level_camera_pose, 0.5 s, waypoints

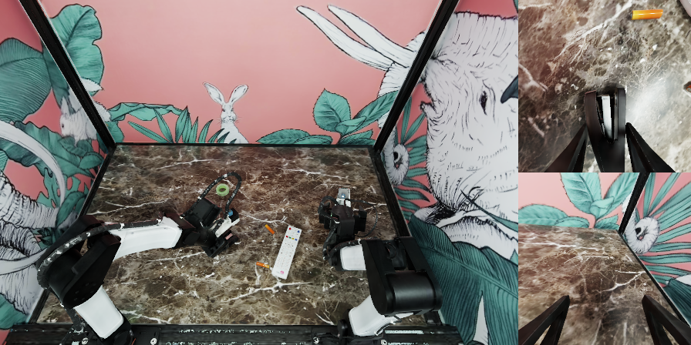R 286 791 497, 34 38 86, 94 -20 -28, 93. L -118 852 405, 33 90 28, 64 0 -77, 47. Camera 882, 1 77 63, 100 -1 0
R572698374534538586594480472093 L471713351533590528564500423047

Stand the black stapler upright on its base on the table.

L471713351533590528564500423037
